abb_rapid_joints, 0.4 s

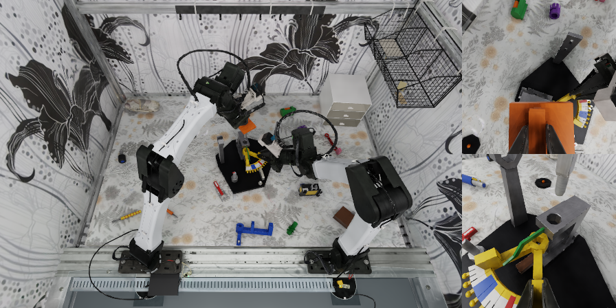R joints 20 101 46 16 -37 -27, 361 -69 91, 38 78 -50, 90 -43 2, 10. L joints -31 125 133 -71 14 21, 418 4 227, 27 -41 -87, -83 -56 1, 15. Camera -125 39 903, 52 1 -86, 0 -100 -1
T_ROB_R: MoveAbsJ [19.7,101.2,45.8,16.4,-37.4,-26.9], vmax, fine, tool0;
T_ROB_R: g_MoveTo 10.0;
T_ROB_L: MoveAbsJ [-31.4,125.4,133.1,-70.7,14.2,21.4], vmax, fine, tool0;
T_ROB_L: g_MoveTo 15.4;

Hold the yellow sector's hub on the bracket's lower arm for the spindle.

T_ROB_R: MoveAbsJ [19.3,101.9,46.8,15.4,-37.8,-27.2], vmax, fine, tool0;
T_ROB_R: g_MoveTo 0.0;
T_ROB_L: g_MoveTo 0.0;
